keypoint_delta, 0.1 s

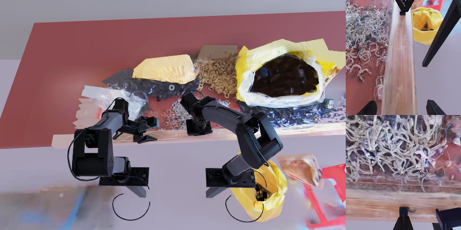R 106 903 368, 1 100 1, 100 -1 9, 1. L -87 885 362, 78 62 3, 4 0 -100, 58. Camera 939, 0 89 46, 100 0 0

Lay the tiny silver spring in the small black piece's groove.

R499501501504500502495500501 L500500500500500496500500505
